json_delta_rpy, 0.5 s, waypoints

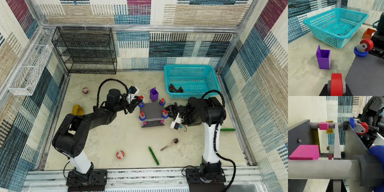R 343 -98 81, -4 100 0, 1 0 100, 6. L 382 35 158, 50 -80 -33, -84 -54 3, 19. Camera -168 33 982, 57 -3 -82, -2 -100 1

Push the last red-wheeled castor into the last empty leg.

{"right": {"position": {"x": 1.0, "y": 0.0, "z": 0.6}, "rotation": {"roll": 0.0, "pitch": 0.7, "yaw": -0.3}, "grip": 0.00}, "left": {"position": {"x": -3.4, "y": -5.7, "z": 6.3}, "rotation": {"roll": -0.9, "pitch": -0.4, "yaw": -1.5}, "grip": 0.00}}
